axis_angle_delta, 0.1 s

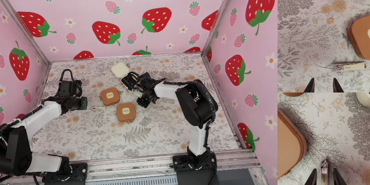R 346 -77 29, 24 33 -91, 81 -58 0, 27. L 331 244 90, 51 -6 -86, -11 -99 0, 28. Camera -136 -45 849, 56 -2 -83, -7 -100 -2

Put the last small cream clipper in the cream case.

right position: -0.4 -0.3 -0.9; rotation: -0.59 0.55 -0.59 1.2; gripper: 2.7
left position: 0.0 0.0 0.0; rotation: -0.23 -0.96 0.15 0.1; gripper: 2.9
